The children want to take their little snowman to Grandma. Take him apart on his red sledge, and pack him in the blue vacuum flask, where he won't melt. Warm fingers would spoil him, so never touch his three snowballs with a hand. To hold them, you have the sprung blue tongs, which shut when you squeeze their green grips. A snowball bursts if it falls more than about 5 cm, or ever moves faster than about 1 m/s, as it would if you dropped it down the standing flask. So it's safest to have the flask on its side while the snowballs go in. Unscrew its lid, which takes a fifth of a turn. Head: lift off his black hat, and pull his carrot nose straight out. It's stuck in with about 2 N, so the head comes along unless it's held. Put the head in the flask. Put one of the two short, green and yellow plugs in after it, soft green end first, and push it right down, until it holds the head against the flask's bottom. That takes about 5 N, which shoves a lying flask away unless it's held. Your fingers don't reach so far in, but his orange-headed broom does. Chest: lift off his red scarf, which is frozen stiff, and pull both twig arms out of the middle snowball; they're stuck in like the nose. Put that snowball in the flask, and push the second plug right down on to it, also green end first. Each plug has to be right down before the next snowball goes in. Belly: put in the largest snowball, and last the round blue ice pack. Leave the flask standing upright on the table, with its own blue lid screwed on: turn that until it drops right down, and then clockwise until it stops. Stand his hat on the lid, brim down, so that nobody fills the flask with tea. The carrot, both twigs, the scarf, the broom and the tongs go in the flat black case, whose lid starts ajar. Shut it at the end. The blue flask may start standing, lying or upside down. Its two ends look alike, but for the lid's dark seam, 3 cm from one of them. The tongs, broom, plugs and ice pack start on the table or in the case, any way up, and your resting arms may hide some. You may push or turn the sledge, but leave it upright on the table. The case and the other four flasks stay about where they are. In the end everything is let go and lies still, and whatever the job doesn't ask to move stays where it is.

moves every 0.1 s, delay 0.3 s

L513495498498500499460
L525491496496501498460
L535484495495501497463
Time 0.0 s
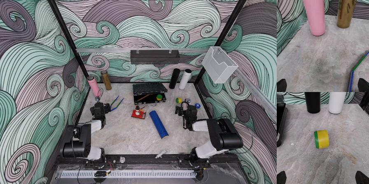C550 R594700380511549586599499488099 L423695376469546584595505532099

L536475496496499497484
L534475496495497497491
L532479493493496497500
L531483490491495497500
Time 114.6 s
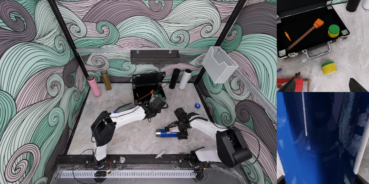C550 R574715327504600504501496600085 L531678368514563576598500483075

L497530504507485499500
L498528505507489499500
L498516506507492498500
L497516505506493498500
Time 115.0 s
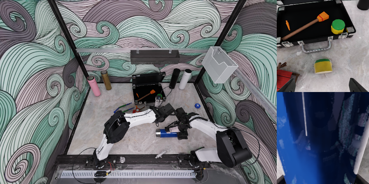C550 R574715327504600504501496600085 L535691366500563578600501499075

L496508505506495499500
L495504505505496500500
L494501504505496501500
L495498504505496501500
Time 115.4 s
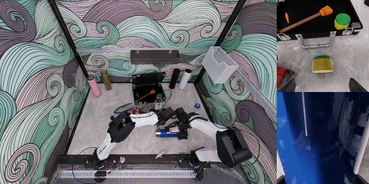C550 R574715327504600504501496600085 L536697367498561579600499503075

L494499503504497501500
L495499503504497502500
L495499503503498502500
L496499502502498501500
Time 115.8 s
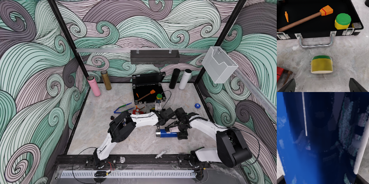C550 R574715327504600504501496600085 L536697367498560580600498504075

L498499501
hold
hold
hold
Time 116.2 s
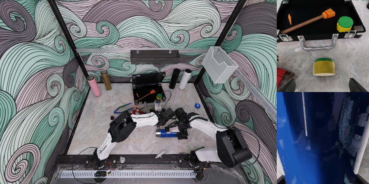C550 R574715327504600504501496600085 L535697368495558581600499506075

hold
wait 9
R500500500500500500464 L499510501500505501500
R500500500500500500464 L498519502500509501500
R500500500500500500481 L499528506500510500500
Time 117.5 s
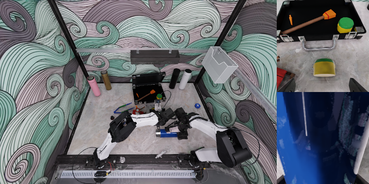C550 R574715327504600504501496600085 L534697368495558581600499507075

R500500500500500500486 L506522512501509497500
R500500500500500500486 L511508516503506494500
R500500500500500500486 L512509516503504494500
L510511514502504496500
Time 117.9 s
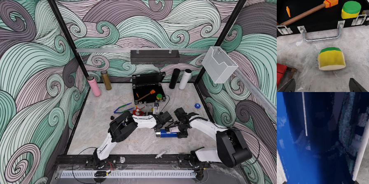C550 R574715327504600504501496600064 L531707367497560580600505500075

L508512513501503496500
L505510512501502497500
L505505509501502497500
L505502508501502497500
